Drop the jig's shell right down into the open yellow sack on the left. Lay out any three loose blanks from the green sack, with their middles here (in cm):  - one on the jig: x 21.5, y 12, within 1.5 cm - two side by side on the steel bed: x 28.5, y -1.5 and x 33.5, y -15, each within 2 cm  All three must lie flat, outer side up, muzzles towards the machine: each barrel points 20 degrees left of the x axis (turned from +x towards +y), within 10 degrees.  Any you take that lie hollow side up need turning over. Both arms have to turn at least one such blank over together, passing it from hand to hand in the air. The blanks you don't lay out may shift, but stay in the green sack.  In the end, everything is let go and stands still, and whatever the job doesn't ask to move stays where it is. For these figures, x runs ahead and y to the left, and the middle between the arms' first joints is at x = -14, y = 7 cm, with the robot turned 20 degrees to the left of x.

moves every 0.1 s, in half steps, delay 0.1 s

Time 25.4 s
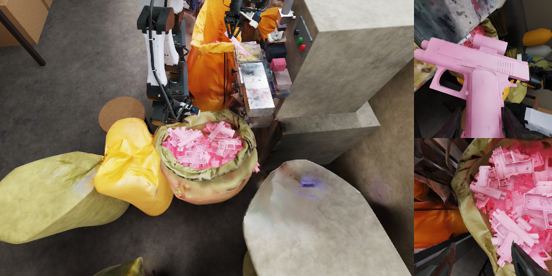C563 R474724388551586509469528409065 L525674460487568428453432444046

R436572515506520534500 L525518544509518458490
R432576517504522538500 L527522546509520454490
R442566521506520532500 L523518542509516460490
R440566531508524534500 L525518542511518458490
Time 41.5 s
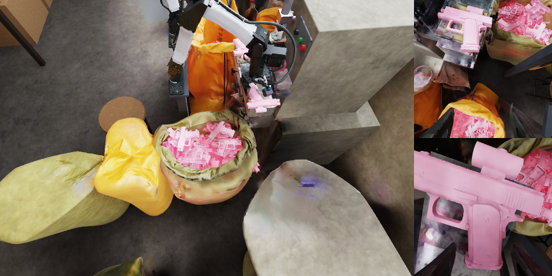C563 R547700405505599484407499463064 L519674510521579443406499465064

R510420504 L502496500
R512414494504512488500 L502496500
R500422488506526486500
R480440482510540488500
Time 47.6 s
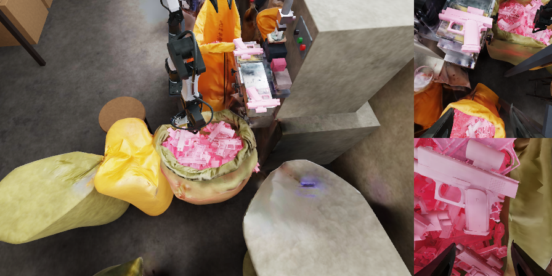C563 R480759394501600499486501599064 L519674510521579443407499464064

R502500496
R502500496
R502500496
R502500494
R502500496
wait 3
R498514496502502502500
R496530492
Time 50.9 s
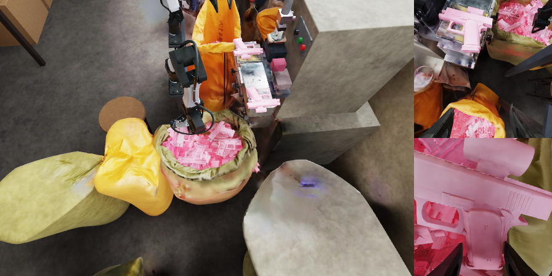C563 R479761394497600508485492599047 L519674510521579443407499464064

R554394527502454496490
R558392525502452496490
R562392525500450496490
R570388515496450492490
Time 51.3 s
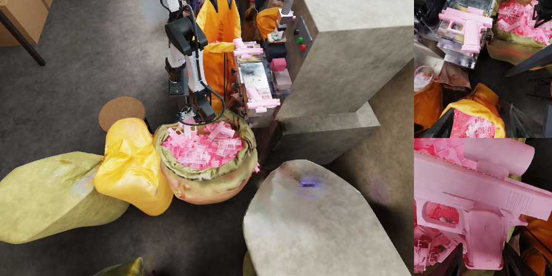C563 R487742402493599514459484590047 L519674510521579443407499464064

R578386511492448490490
R578384515492448490490
R578386523494448490490
R578386525494450490490
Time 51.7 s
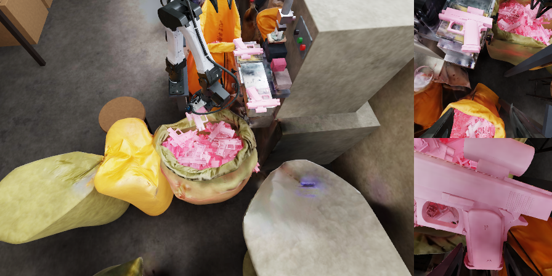C563 R497724407491599512435485574047 L519674510521579443407499464064

R580388529494450488490
R580388533494450486490
R580390539494450486490
R577392543494448486490
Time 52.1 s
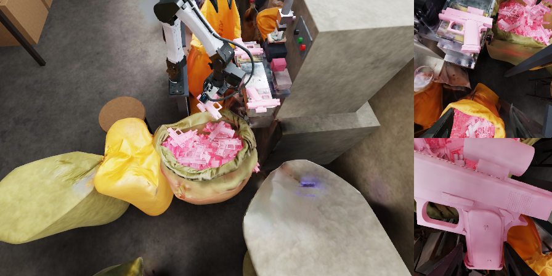C563 R507710412490599509418487556047 L519674510521579443407499464064

R577400547494448486490
R577404547494450486490
R575416551496450486490
R575428551496450490490
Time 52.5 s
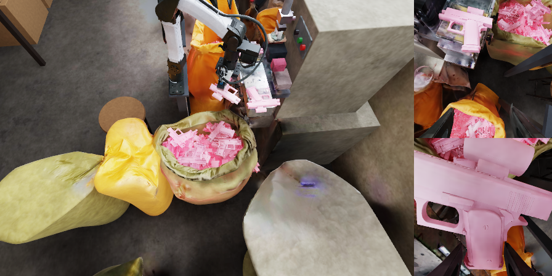C563 R522693421495600505404494528047 L519674510521579443407499464064

R569448553498448494490
R567458553498448494490
R544472537498462496490
R544480539498462496490
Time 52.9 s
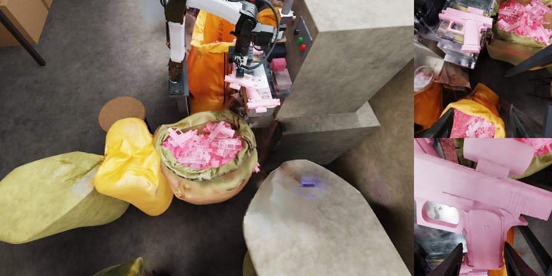C563 R532687429497600504400497505047 L519674510521579443407499464064

R547482543498458498490
R555490549496452498490
R551496547496452496490
R532496528496466498490
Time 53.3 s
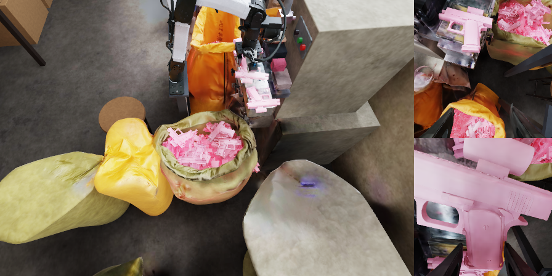C563 R540687436497600503401498484047 L519674510521579443407499464064

R526500522494468496490
R526504518494470496490
R524502516494474496490
R516508508494484496490
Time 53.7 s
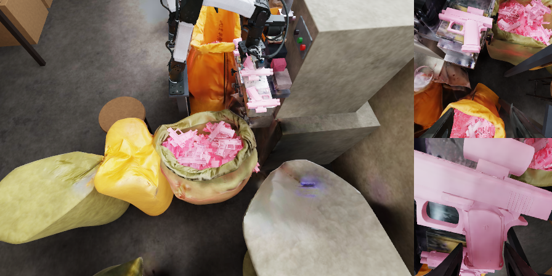C563 R543689440496600503405497469047 L519674510521579443407499464064

R512508500494490494490
R504512498494494498490
R494514498494496502490
R490516500494496504490
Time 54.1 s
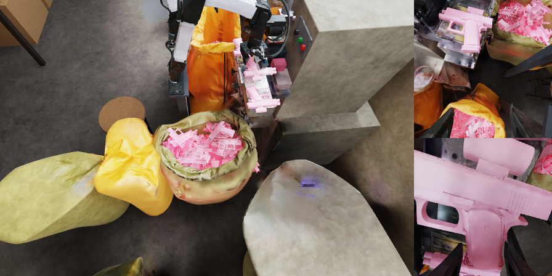C563 R546691441500600502406501465047 L519674510521579443407499464064

R490520500496496504490
R490522500496496504490
R490520500496498504490
R490516500496498504490
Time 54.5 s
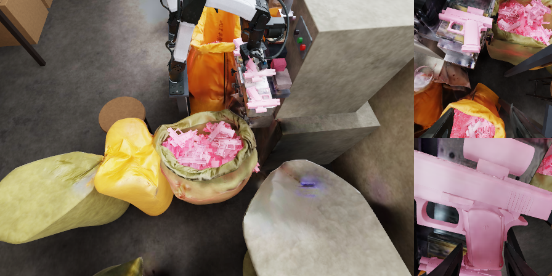C563 R546693441500600502407501464047 L519674510521579443407499464064

R492510500496498504490
R492506500496498504490
R492506500496498502490
R492504500
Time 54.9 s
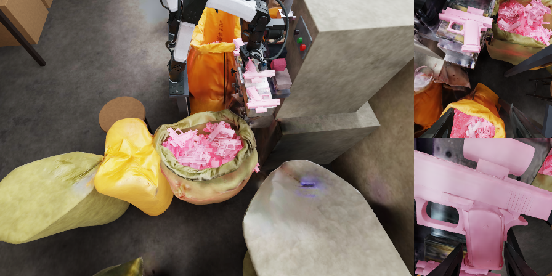C563 R546695441499600502407500464047 L519674510521579443407499464064

R492504500
R492500500
R492500500
R492500500
R492500500
R492500500
R494500500
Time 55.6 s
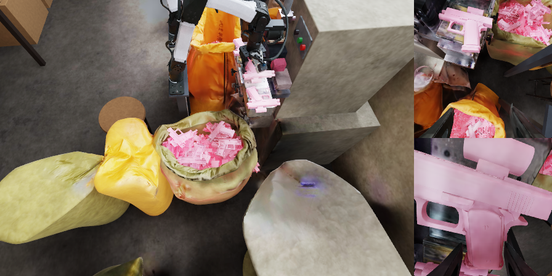C563 R546695441499600502407499464047 L519674510521579443407499464064

R496498498
R496496498
R496496498
R496496500
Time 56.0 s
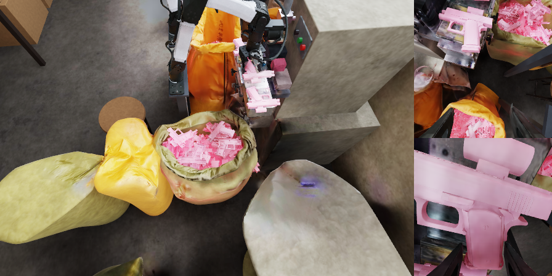C563 R545696441498600501407499464047 L519674510521579443407499464064

R498496500
R498496500
R498496500
R498496500
R498496500
R498496500
R498496500
R498496500
R498496500
hold
R500504500502500500490
R502512502502502502490
R504520502
R506528504504504502490
R504530504504502502490
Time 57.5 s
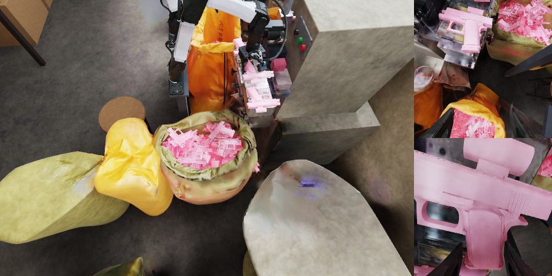C563 R545696441498600500407499464047 L519674510521579443407499464064

R500530502504502504490
R500524502504502504518
R502520502504502504518
R502516502504502504515
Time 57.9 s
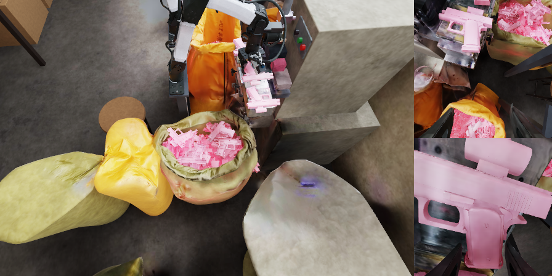C563 R545698441499600500407499464056 L519674510521579443407499464064

R502516504504502504500
R502516502504502504500
R502516502504502504500
R502516502504502504500
R502516504504502504500
R502504502504502504500
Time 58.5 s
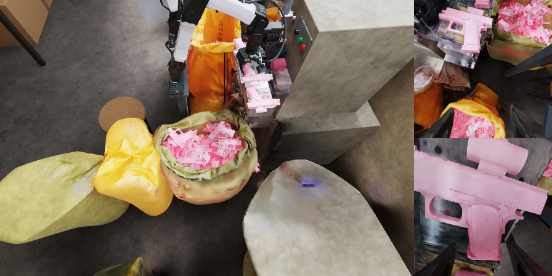C563 R545699441498600500407498464064 L519674510521579443407499464064

R504486502504502502500
R506454504
R512426504504502498500
R504416494504502490500
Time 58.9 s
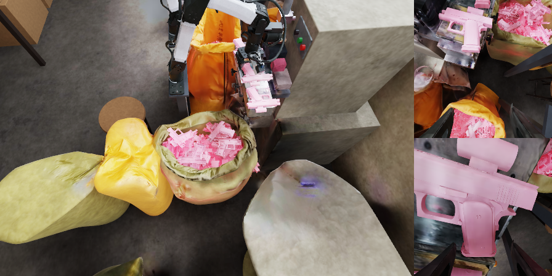C563 R543696441494600500407495464064 L519674510521579443407499464064

R490418486504502486500
R470422478504502486500
R464422472504502482500
R468440476504500486500
